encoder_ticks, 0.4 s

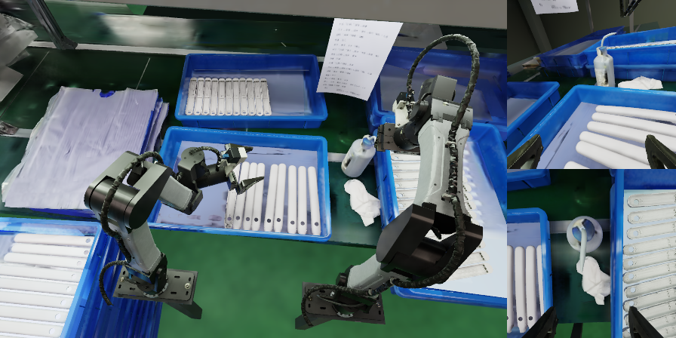R joints -16 91 92 -67 -6 -13, 356 -336 267, 42 -2 -91, -3 -100 0, 63. L joints -18 101 26 68 46 16, 324 15 175, 43 -90 -8, -89 -41 -19, 93. Camera -130 -13 874, 53 3 -85, 9 -100 2
1863,3079,3098,1281,1985,1899,63,1839,3192,2342,2826,2569,2228,93

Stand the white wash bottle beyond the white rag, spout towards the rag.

1856,3062,3093,1295,1968,1885,64,1839,3192,2342,2826,2569,2228,93
